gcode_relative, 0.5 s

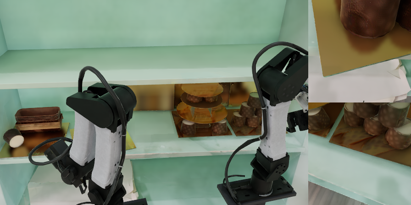R 142 -411 141, 77 14 -62, 17 -98 -1, 91. L 240 299 2, 80 -17 -58, -17 -98 6, 0. Camera -571 253 680, 85 -21 -48, -24 -97 0

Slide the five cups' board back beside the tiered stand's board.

T1 G91 G1 X0.0 Y0.0 Z0.0 A0.0 B0.0 C0.0 S91.8
T2 G91 G1 X0.5 Y1.3 Z-5.3 A0.2 B-0.3 C0.1 S0.1
